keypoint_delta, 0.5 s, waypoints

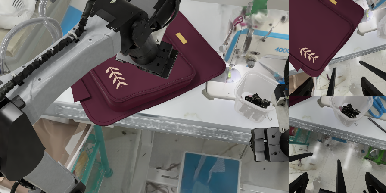R 277 658 344, -4 88 48, 100 0 8, 93. L 13 590 508, 18 89 42, 91 1 -42, 79. Camera 821, 0 82 58, 100 0 0

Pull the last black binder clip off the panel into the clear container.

R500500500500500500500500500 L439502491500505509460505485
